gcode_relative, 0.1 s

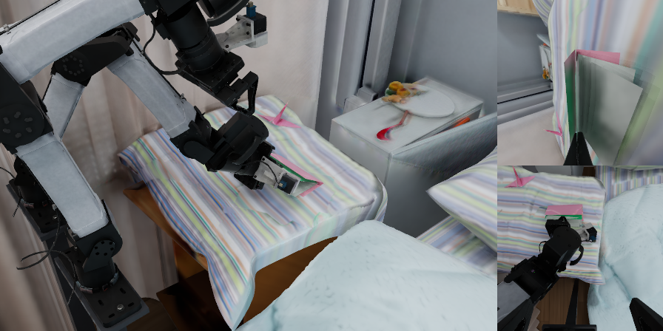R 270 -183 310, 46 1 -89, 1 -100 -1, 95. L 447 -117 43, 85 0 -53, -53 -2 -85, 0. Camera -158 -761 716, 50 62 -61, 78 -63 0

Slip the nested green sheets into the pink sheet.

T2 G91 G1 X-0.2 Y0.1 Z1.0 A0.0 B0.1 C0.5 S12.1
